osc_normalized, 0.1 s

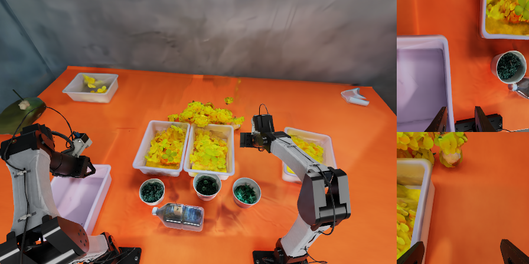R 467 -247 156, 62 0 -78, -1 -100 -1, 87. L 231 399 245, 31 -18 -93, -8 -98 16, 33. Camera -88 15 834, 66 -1 -75, 2 -100 3

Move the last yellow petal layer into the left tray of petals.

[-0.005, -0.091, -0.004, 0.000, 0.015, -0.023, -0.90, 0.000, 0.000, 0.000, 0.000, 0.000, 0.000, 0.30]
